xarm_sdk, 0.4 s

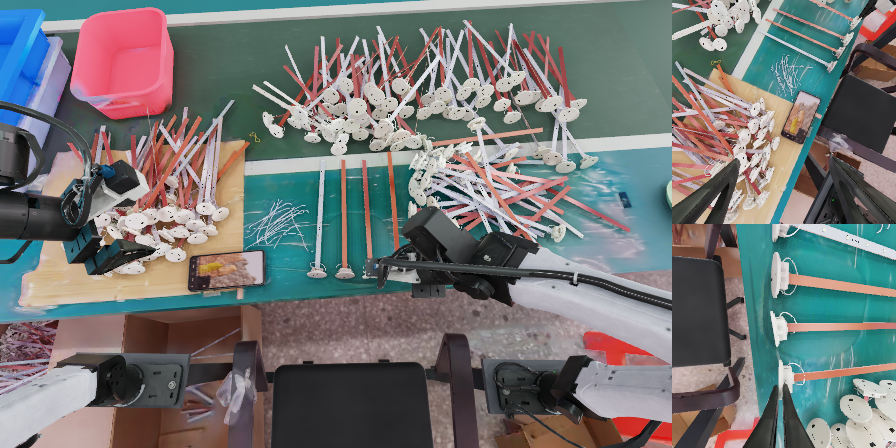R 213 -128 55, 18 31 -93, 98 2 20, 3. L 239 321 218, 25 -46 -85, -86 -50 1, 91. Camera 49 3 708, 37 1 -93, 2 -100 0
right.set_servo_cartesian([213.3, -128.1, 54.7, 168.0, -17.4, 94.9])
right.set_gripper_position(27)
left.set_servo_cartesian([238.6, 320.6, 218.2, 179.1, -31.4, -59.4])
left.set_gripper_position(841)

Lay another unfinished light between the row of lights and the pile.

right.set_servo_cartesian([208.7, -126.7, 43.2, 171.2, -19.3, 94.8])
right.set_gripper_position(0)
left.set_servo_cartesian([238.5, 320.6, 218.2, 179.2, -31.4, -59.3])
left.set_gripper_position(850)
